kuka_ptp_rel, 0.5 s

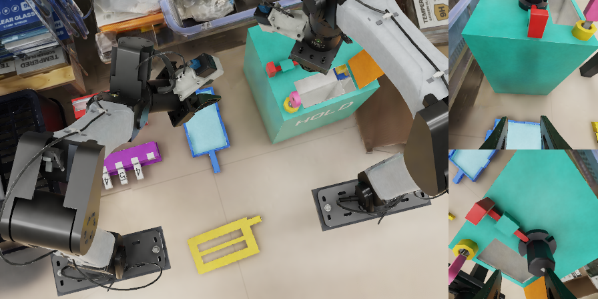R joints 13 90 70 -71 0 -37, 261 -189 299, -2 -2 -100, 77 -64 0, 47. L joints -25 99 39 5 46 40, 262 -3 224, 6 -82 -57, -99 -14 9, 36. Camera -8 36 1157, 16 -4 -99, -23 -97 0

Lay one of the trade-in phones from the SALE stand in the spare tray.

R: PTP_REL {A1 13.19, A2 -0.99, A3 -0.75, A4 -0.58, A5 0.25, A6 21.38}
R: GRIP(47.8)
L: PTP_REL {A1 6.27, A2 0.10, A3 4.20, A4 -17.57, A5 -5.67, A6 14.30}
